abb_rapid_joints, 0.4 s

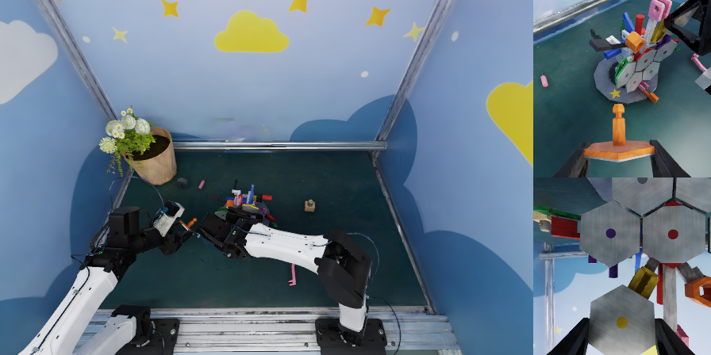R joints 64 106 82 -42 61 -115, 310 -4 199, 88 -21 -43, 25 97 4, 54. L joints -4 49 34 -27 32 24, 254 197 184, 60 -58 -55, -69 -72 0, 53. Camera -122 -54 889, 63 0 -77, 0 -100 0
T_ROB_R: MoveAbsJ [64.2,106.0,82.1,-41.6,61.3,-115.0], vmax, fine, tool0;
T_ROB_R: g_MoveTo 53.6;
T_ROB_L: MoveAbsJ [-4.1,49.0,34.4,-26.6,32.0,24.5], vmax, fine, tool0;
T_ROB_L: g_MoveTo 53.3;

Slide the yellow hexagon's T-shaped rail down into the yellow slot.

T_ROB_R: MoveAbsJ [64.2,106.4,82.9,-42.4,60.2,-114.5], vmax, fine, tool0;
T_ROB_R: g_MoveTo 12.8;
T_ROB_L: g_MoveTo 11.9;
